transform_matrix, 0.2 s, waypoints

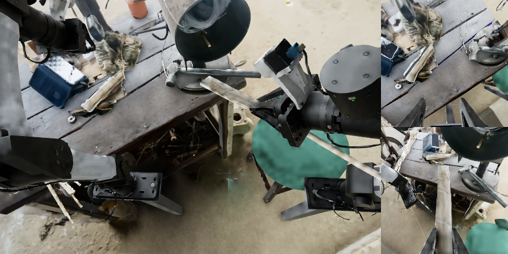R 96 -56 320, 40 72 -56, 82 -56 -13, 20. L 279 354 307, 46 -1 -89, -1 -100 1, 44. Camera -122 -3 708, 41 17 -90, 7 -99 -15
right matrix: 0.409 0.819 0.402 0.096 0.410 -0.559 0.721 -0.056 0.815 -0.130 -0.564 0.320; gripper: 0.020
left matrix: 0.889 -0.007 0.458 0.279 -0.001 -1.000 -0.013 0.354 0.458 0.011 -0.889 0.307; gripper: 0.044

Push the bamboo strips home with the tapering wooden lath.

right matrix: 0.243 0.934 0.263 0.094 0.514 -0.354 0.781 0.025 0.822 -0.055 -0.566 0.277; gripper: 0.009
left matrix: 0.888 -0.007 0.459 0.279 -0.001 -1.000 -0.013 0.354 0.459 0.012 -0.888 0.307; gripper: 0.045
